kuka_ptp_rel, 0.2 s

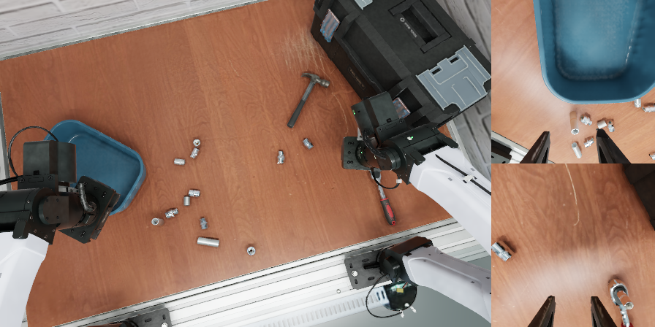R joints 7 78 46 -46 6 24, 254 -288 70, 21 -8 -98, -29 -96 1, 36. L joints -10 84 66 -67 1 -59, 264 255 130, 8 -4 -100, 74 -67 9, 40. Camera 153 -1 768, 20 -6 -98, -25 -97 0

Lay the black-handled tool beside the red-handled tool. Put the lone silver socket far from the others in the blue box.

R: PTP_REL {A1 5.61, A2 10.48, A3 7.90, A4 3.56, A5 7.20, A6 10.68}
R: GRIP(35.7)
L: PTP_REL {A1 -10.80, A2 1.73, A3 -2.18, A4 3.99, A5 0.13, A6 -6.90}
L: GRIP(41.3)
